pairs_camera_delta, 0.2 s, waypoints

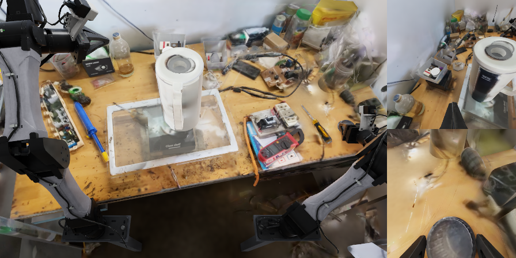R 618 -13 1020, -2 -43 90, 100 0 2, 62. L -243 -239 701, 74 -23 63, 51 80 -31, 0. Camera 903, 1 -49 -87

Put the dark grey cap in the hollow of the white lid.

R: position x=-1 y=-18 z=-35 rotation rx=-0.7 ry=-0.3 rz=+0.3 grip=-17 | L: position x=+0 y=+0 z=+0 rotation rx=+0.1 ry=+0.0 rz=+0.0
